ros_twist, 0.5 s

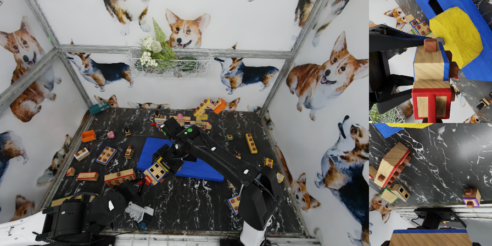R 240 42 185, -15 57 -81, -59 -71 -38, 64. L 171 93 224, 77 -42 -47, -18 58 -80, 5. Camera -49 -51 803, 65 0 -76, 2 -100 2

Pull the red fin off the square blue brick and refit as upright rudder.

right_twist: {linear: {x: 0.052, y: -0.019, z: -0.028}, angular: {x: -0.12, y: -0.16, z: -0.11}}
right_gripper: {position: 0.023}
left_twist: {linear: {x: -0.005, y: -0.003, z: 0.015}, angular: {x: -0.05, y: -0.02, z: -0.04}}
left_gripper: {position: 0.000}
